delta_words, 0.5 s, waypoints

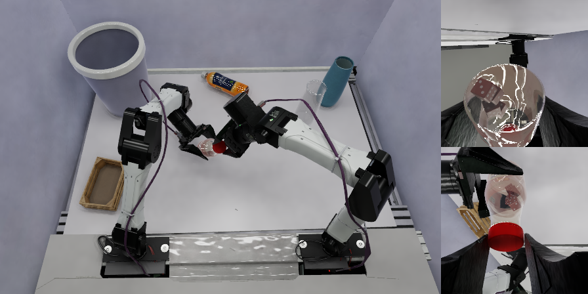R 4 753 436, -39 84 39, 69 54 -48, 40. L -31 846 466, 61 61 -50, 66 -5 75, 60. Camera 956, 0 87 50, 100 0 0

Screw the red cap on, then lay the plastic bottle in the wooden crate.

R right 4 up 2 near 2 cw 1 tipleft 1 close 7 L right 1 down 2 away 2 tipaway 1 close 4
